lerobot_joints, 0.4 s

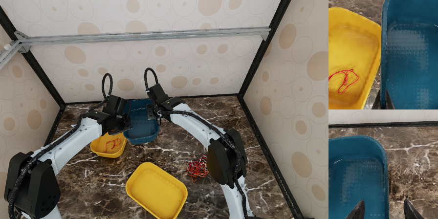R joints 33 124 113 -39 8 25, 497 -18 171, 60 22 -77, 14 -98 -17, 51. L joints -25 107 88 -39 -8 -34, 442 128 152, 53 -9 -84, 15 -97 20, 4. Camera -42 -36 808, 65 -3 -76, -6 -100 -1
{"right_j1.pos": 32.8, "right_j2.pos": 124.2, "right_j3.pos": 112.6, "right_j4.pos": -39.1, "right_j5.pos": 8.2, "right_j6.pos": 24.7, "right_grip.pos": 55, "left_j1.pos": -25.0, "left_j2.pos": 106.8, "left_j3.pos": 87.6, "left_j4.pos": -38.7, "left_j5.pos": -8.2, "left_j6.pos": -34.1, "left_grip.pos": 4}

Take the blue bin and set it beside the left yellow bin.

{"right_j1.pos": 33.2, "right_j2.pos": 115.5, "right_j3.pos": 107.3, "right_j4.pos": -43.2, "right_j5.pos": 8.7, "right_j6.pos": 24.9, "right_grip.pos": 56, "left_j1.pos": -24.9, "left_j2.pos": 106.5, "left_j3.pos": 88.0, "left_j4.pos": -38.3, "left_j5.pos": -8.3, "left_j6.pos": -34.0, "left_grip.pos": 0}
